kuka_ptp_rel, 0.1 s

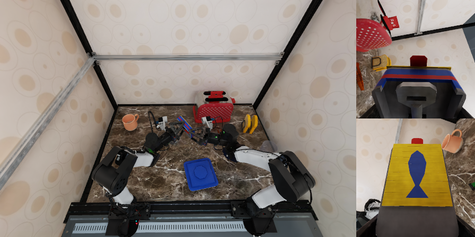R joints 29 88 41 46 -48 73, 304 -6 246, 24 97 -1, 26 -7 -96, 81. L joints -27 96 35 74 26 -87, 351 35 255, 56 -80 21, -25 8 97, 76. Camera -121 66 879, 64 -1 -77, -1 -100 0

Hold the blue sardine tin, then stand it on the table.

R: GRIP(65.1)
L: GRIP(65.4)
